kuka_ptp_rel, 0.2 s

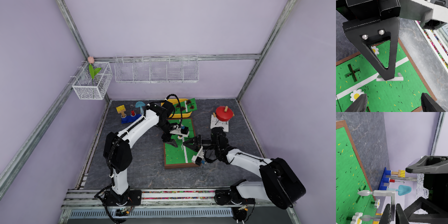R joints 25 77 28 27 -56 -104, 238 -40 165, 14 97 -20, 9 19 98, 5. L joints -35 108 100 -74 39 77, 247 -1 187, -29 -57 -77, -90 43 2, 66. Camera -118 54 877, 64 0 -77, -1 -100 -1

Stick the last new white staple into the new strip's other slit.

R: PTP_REL {A1 0.00, A2 0.02, A3 -0.12, A4 0.13, A5 -0.04, A6 0.01}
R: GRIP(0.0)
L: PTP_REL {A1 -0.68, A2 -0.10, A3 -1.34, A4 1.83, A5 -0.10, A6 -1.17}
L: GRIP(67.7)
